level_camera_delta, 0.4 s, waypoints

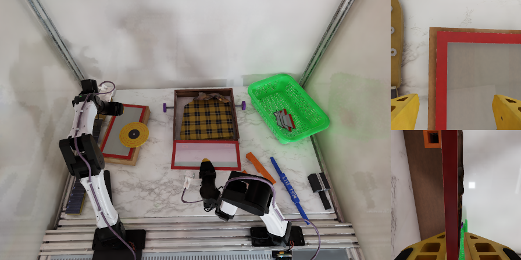R 32 906 396, -10 8 99, 0 -100 8, 11. L -400 867 652, 12 85 51, 99 -5 -14, 60. Camera 986, -1 85 52, 100 1 0

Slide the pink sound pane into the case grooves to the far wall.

R503507497499508495501 L500500500500500500501
